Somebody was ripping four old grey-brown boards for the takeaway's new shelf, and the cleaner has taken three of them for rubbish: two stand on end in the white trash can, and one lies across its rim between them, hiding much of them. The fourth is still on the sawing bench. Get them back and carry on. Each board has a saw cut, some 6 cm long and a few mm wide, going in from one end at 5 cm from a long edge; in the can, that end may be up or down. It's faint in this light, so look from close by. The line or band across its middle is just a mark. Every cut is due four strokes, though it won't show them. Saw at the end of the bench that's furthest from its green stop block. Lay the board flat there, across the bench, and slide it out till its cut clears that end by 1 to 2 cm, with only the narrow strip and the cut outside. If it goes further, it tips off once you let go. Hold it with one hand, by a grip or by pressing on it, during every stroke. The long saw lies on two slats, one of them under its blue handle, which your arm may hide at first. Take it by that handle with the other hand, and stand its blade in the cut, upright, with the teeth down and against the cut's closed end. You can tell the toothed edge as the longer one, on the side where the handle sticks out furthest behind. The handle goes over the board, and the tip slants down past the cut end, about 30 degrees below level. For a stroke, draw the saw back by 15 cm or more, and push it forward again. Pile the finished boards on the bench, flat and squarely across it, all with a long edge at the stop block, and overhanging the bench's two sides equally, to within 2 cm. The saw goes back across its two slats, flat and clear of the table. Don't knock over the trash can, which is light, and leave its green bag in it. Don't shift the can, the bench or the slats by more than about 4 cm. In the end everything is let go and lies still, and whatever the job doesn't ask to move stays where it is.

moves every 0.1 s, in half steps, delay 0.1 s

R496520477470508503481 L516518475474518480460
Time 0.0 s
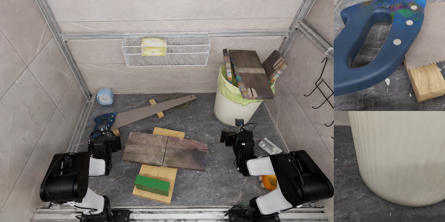C550 R579694378509532594599491493094 L416706370472548583596509527094

R493540453442518504481 L533536449447534459460
R463494431434520510489 L509480468441544434477
R440454414433520515500 L489426497444548416500
R422438392437518519500 L464422519458544423500
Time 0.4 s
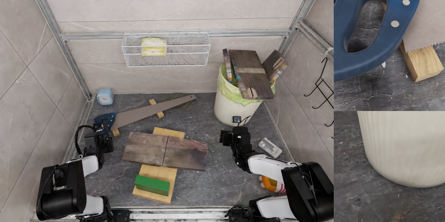C550 R573691375510548587600494492076 L412703369489565576598495518053

R422442377438516518500 L468452521467542433500
R423458365437514516500 L475520520466540441500
R427466364438516512500 L467540532473534449500
R424470370443516508500 L474536537486522467500
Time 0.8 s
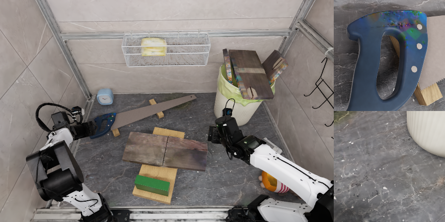C550 R553675361500567574600506495076 L398694378518573566595469508053

R416474376445516504500 L485526535497512484500
R413484382448518501500 L506510516500508492500
R409486386451520499500 L509498510503506495500
R403496388453520499500 L508490509504506496500
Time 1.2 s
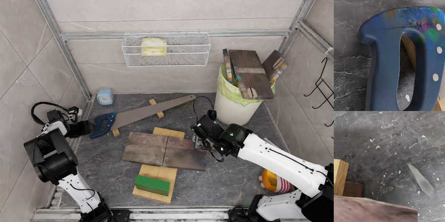C550 R532668345494583555599511493075 L394700382527574561592462506053

R397502391455518497500 L508490509504506496500
R396514392458518495500 L508490509503506497500
R394518393459518493500 L507490510503506497500
R398526401463516495500 L507490510503506497500
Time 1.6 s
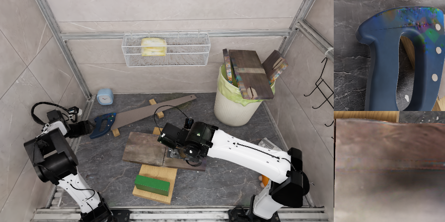C550 R509667329494593537599511489075 L394699382527574561592461506053

R402528411466516495500 L507494507502504496500
R427522436475512496500 L508500500
R447514459483508496500 L507504499
R487508477492504494500 L504502499
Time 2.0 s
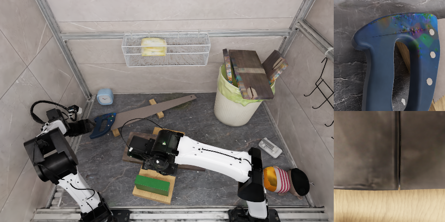C550 R489671318492597524598512484075 L394698383529573562592460504053

R506500486496504493500
R516500491498502491500
R515500492499502493500
R512500492499502493500
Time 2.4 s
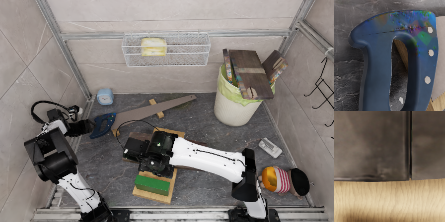C550 R487672316493597522598511482075 L395698383530573561591459504053

R510500493499502493500
R509500495
R506502497
R506504500
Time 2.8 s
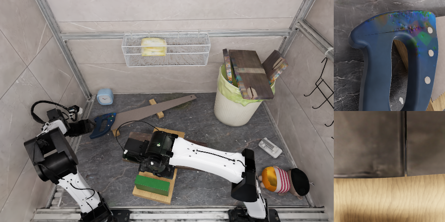C550 R488671315495598521598509481075 L395698383530573561591459504053

hold
hold
hold
hold
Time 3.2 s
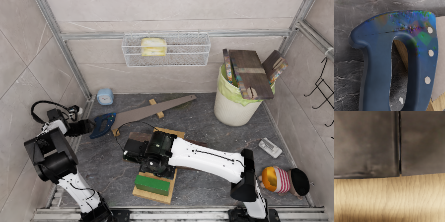C550 R488672315496598521598508481075 L395698383530573561591459504053

R500506503
R500512503499498499500
R500514503
R503520503496498498500
R503526503495500497500
R503524503495500497500
R500522503495498497500
R500526503495498497500
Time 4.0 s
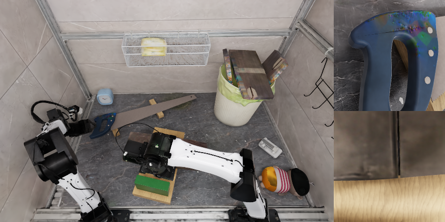C550 R488674315497598520598507481075 L395698383530573561591459504053

R503528503493498495500
R504528504492498497500
R503528506492498497500
R503526506493498498500
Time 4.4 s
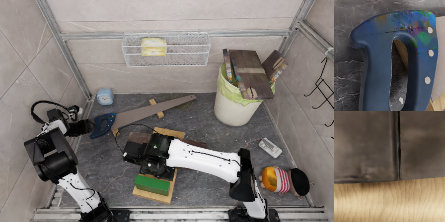C550 R488676315499598519598505481075 L395698383530573561591459504053

R501526504493498498500
R503528503492498497500
R503526503492498497500
R504528504493498495500
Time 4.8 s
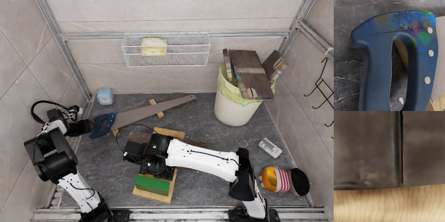C550 R488678315499599517598504481075 L395698383530573561591459504053

R504530504493498495500
R504528504493498495500
R504528504492500497500
R504528504492500497500
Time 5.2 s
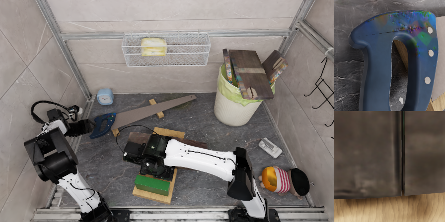C550 R488681316500599515598503482075 L395698383530573561591459504053

R505526503492498497500
R504528504492498497500
R505528503492498497500
R504528504492498497500
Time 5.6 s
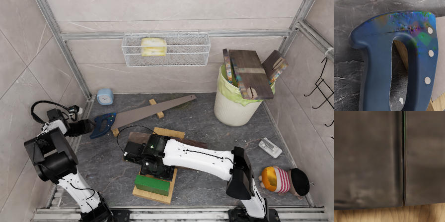C550 R488683316501599513598501481075 L395698383530573561591459504053

R505528503492498497500
R504528504492498497500
R505522503495498497500
R504518502
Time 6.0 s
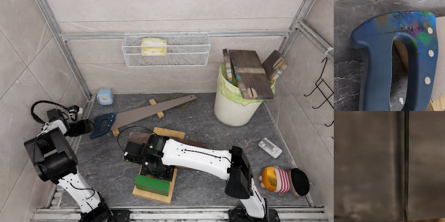C550 R488686316502599511598500482075 L395698383530573561591459504053

R500500500500500500500
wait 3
R508494517512500495500 L496512514503500503500
R515488532523498490500 L491524529505498503500
R516490548519496491500 L493542541
R517494555510496493500 L498558542
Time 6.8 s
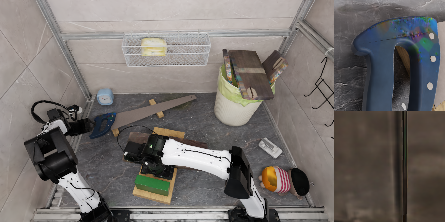C550 R489685318504599516598499482075 L394699385529572563592461503053

R518500562504496496500 L503556540497498500500
R523502571 L507546534
R525502576 L508536533500498500484
R528502585 L510536532500498500484
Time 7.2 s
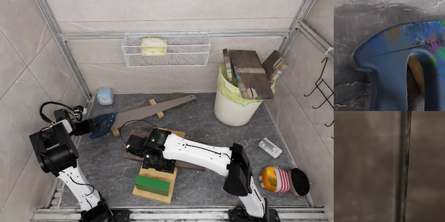C550 R490684325504599517599499484075 L395707391529572563592460503045

R529502589504500496500 L508540530500498500491
R529502589507500496500 L511540528
R525502579507500496500 L510538523
R524504572509500495500 L509536522497500500500
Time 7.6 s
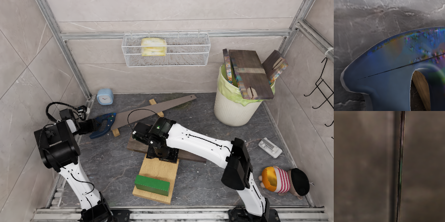C550 R493684334504599515598499483075 L397712395529572563592460503037

R520506568509500495500 L505528514
R522504566509500495500 L504522507
R522504566509500495500 L503516500
R522504566510502496500 L503514497
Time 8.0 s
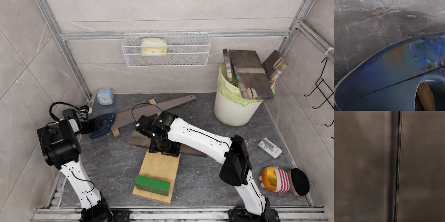C550 R495684340504599515599498483075 L398714397529572563592460503037

R518504553510502496500 L503516497
R515502543510502496500 L503516497
R511502536509502498500 L504516496
R509502535509502498500 L504514496
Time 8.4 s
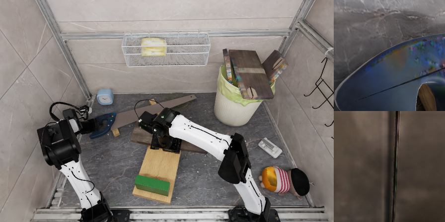C550 R496684343505599515598498483075 L398714397529572563592460503037

R511502533509502498500 L504510496
R511502533509502498500 L502506496
R508504530509502498500 L502504496
R506504524509502498500 L502504496
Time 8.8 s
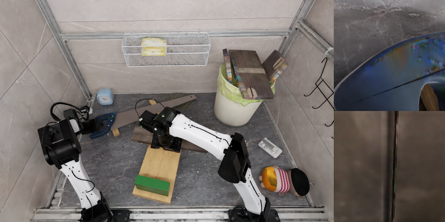C550 R497684345505599515598498483075 L398715397529573562592460504037

R503502519506502497500 L502504496
R502502514 L502504496
R501502510 L502504496
R501500504
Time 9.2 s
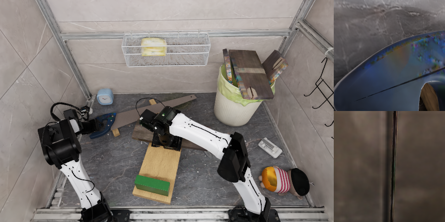C550 R497684347506598517598497482075 L398715397529573562592460504037

hold
hold
hold
hold
L500500500500500500464
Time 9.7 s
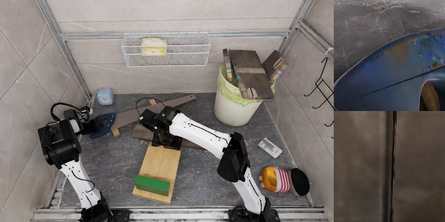C550 R498684348506598518598497482075 L398716397529573562592460504037

L500500500500500500464
L500500500500500500475
L500500500500500500474
L500500500500500500474
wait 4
R501486486
R502470472
R491436478507488510505
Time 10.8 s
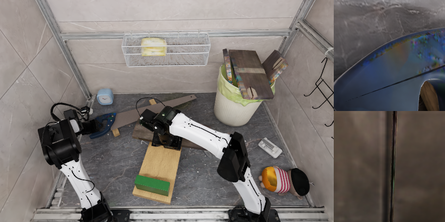C550 R498684348506598518598497482075 L398716397529573562592460504027

R481400485516474518505
R484382506534440523500
R489374521550410523500
R537386526560388519500
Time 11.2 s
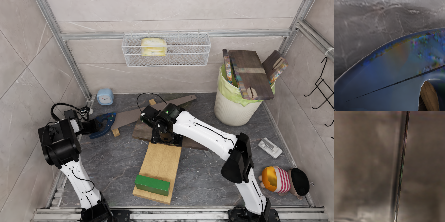C550 R497676350499596528600503494079 L398715397529573562592460504027

R569400532564376515500
R601418535568378517500
R599420530571378522500
R590430514588378523500
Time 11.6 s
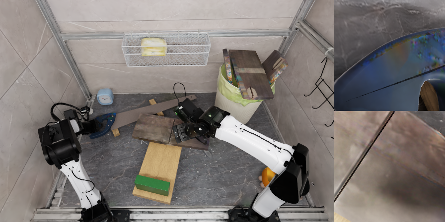C550 R519666355478586546591501541079 L398715397529573562592460504027

R583434503604376520500
R568440493620382511500
R552434489636388505500
R529436482643396492500
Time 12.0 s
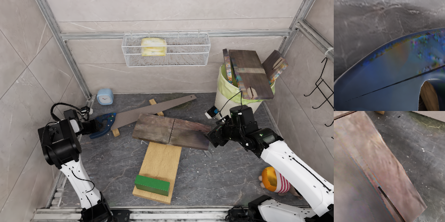C550 R548665358451559564565476572079 L398716397529573562592460504027

R518438476650404481500
R505440469655412466500
R498446462660418457500
R483460454660424445500
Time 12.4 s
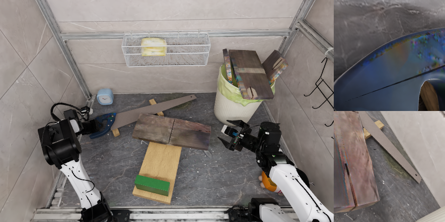C550 R559667359436525573538429558079 L398716397529573562592460504027

R473474449661430440500
R444504443643436444500
R424530436627440450500
R419544436584448468500
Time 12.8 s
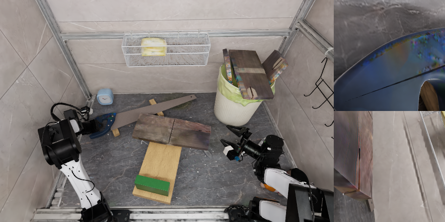C550 R559675357425506566512403523079 L398716397529573562592460504027

R420546440546454483500
R442514450532466490500
R462484464527474494500
R473474470524480497500
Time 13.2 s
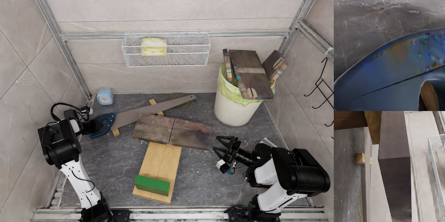C550 R551685353417504556501400508079 L398715397529573562592460504027

R476482470514480498500
R476490470510480499500
R476494470507480499500
R479496473504482499500
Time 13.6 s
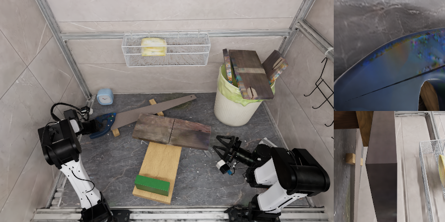C550 R550682352416500554500400501079 L398715397529573562592460504027

R485500481501486499500
R492500488500492500500
R497500494
hold
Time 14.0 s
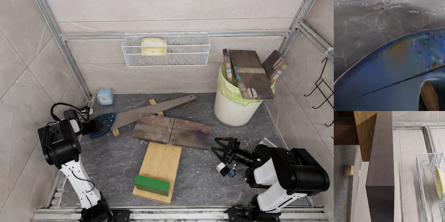C550 R548682349413500549500400499079 L398715397529573562592460504027

hold
hold
hold
R484506512
R466512522
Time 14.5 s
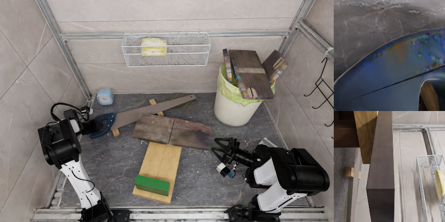C550 R547682349412500548500400499079 L398716397529573562592460504027

R452512540497506500500
R454504563500516500500
R457494560504514499500
R459498547503510500500
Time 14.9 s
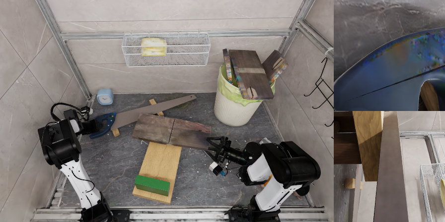C550 R538684352411500545500400500079 L398716397529573562592460504027

R477502531500508500500
R492506524499508499500
R503502519500508500500
R505502517500506500500
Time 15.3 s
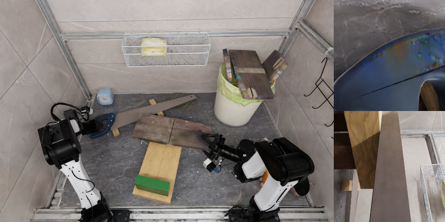C550 R534684355411500546500400500079 L398716397529573562592460504027

R503500516
R503500516
R504498513
R502500509
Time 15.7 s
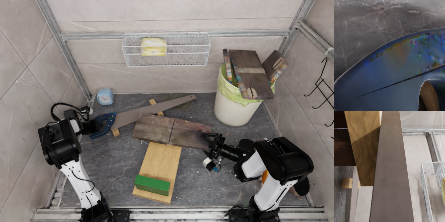C550 R534684356412500547500400500079 L398716397529573562592460504027

R501500504
hold
hold
hold
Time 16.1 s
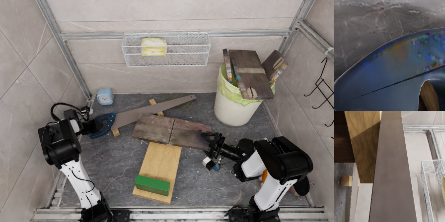C550 R534684357412500548500400500079 L398716397529573562592460504027

hold
R500500500500500500460
R500500500500500500460
R500500500500500500460
R500500500500500500460
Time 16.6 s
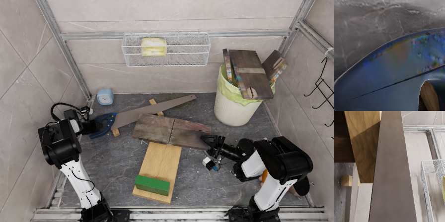C550 R534684357412500548500400500036 L398715397529573562592460504027

R500500500500500500469
R499504499496500498482
R499506499496500498482
R501504499497500500482
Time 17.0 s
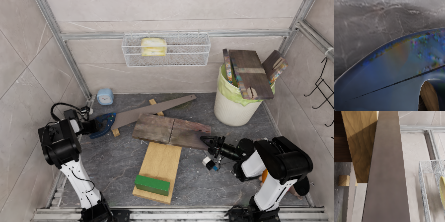C550 R534683357412499548500400498019 L398715397529573562592460504027

R501506499
R501506499
R499504499
R499504499
R500504500
R501504499
R501504499
R499504499
R499504499
R500504500
R501504499
R501504499
R500504500
R499504499
R499504499
R500504500
R501504499
R501504499 L504488499500500492490
R500504500 L510476496504502483490
R499504499 L513460491504504478490
L519442485503508473490
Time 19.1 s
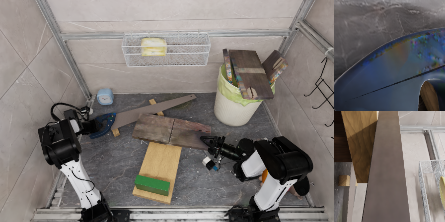C550 R534683357412499548500400498019 L398716397529573562591460504027

L512410487503514473490
L508380491503520476490
L498348510515522487490
L491322535530524495490
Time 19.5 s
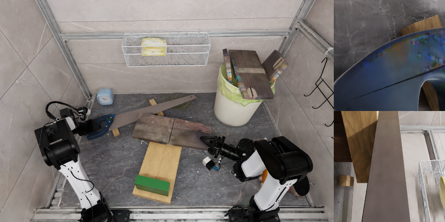C550 R534683357412499548500400498019 L397712393534577554589456507027

L496294547550524511490
L501272552567526526490
L518250538579528534490
L524224532588530542490
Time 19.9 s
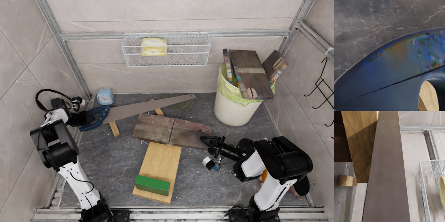C550 R534683357412499548500400498019 L392696397531575559593464497027

L529210520595532544490
L539216508597538542490
L551232497594544536490
L560240492595552531490
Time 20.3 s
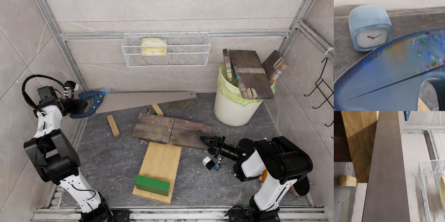C550 R534683357412499548500400498019 L392666398521559578598491480027

L570238488595560528490
L572226481599564527490
L578210479602570527490
L585198469606576529490
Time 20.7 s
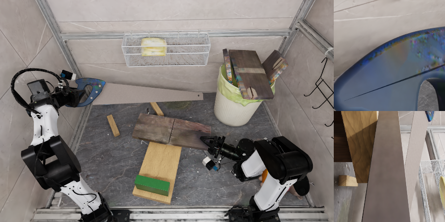C550 R534683357412499548500400498019 L397641400534534588591513460027

L602210458602582530490
L608242449592588531490
L608298449573586531490
L603342451561580532490
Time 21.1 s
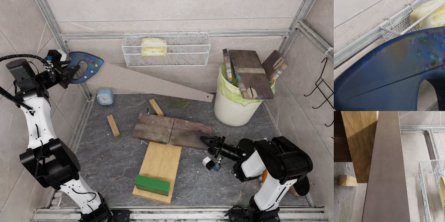C550 R534683357412499548500400498019 L405608400556505582573544447027

L599386457549562528490
L594414464541548525490
L582440472529530517490
L569456484521516511490
